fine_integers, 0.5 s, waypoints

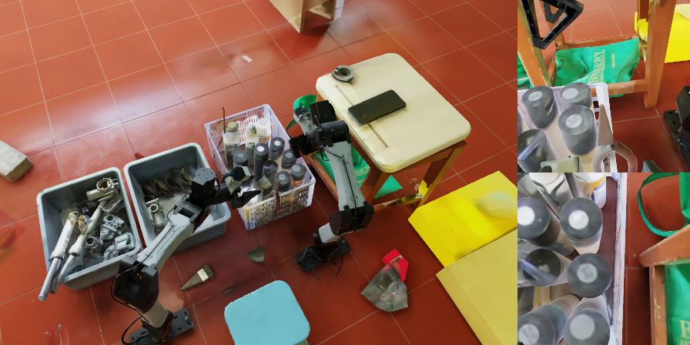R 278 -352 320, 51 1 -86, 1 -100 -1, 95. L 217 -133 306, -1 -97 -23, -100 3 -8, 55. Camera -330 119 1330, 48 -24 -84, -44 -90 0
27776,-35242,31995,-30182,-161,-8351,9452,21658,-13269,30615,13198,-14599,11337,5467

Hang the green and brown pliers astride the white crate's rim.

27767,-35238,31991,-30182,-160,-8346,9460,21579,-11232,30557,13557,-14663,10905,5524
